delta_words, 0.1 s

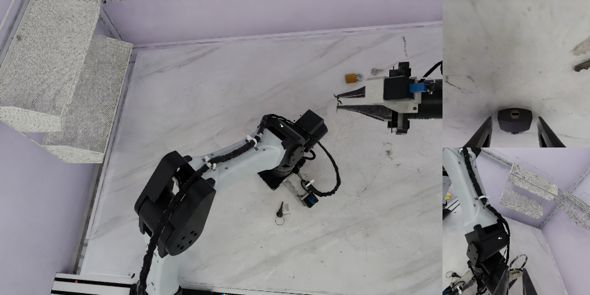R 92 510 310, -96 17 20, 12 -42 90, 14. L -39 830 325, -15 97 19, -79 0 -62, 48. Camera 848, -19 88 43, 98 21 0

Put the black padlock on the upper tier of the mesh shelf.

R right 0 close 14 L right 1 down 2 near 2 tipright 1 close 1
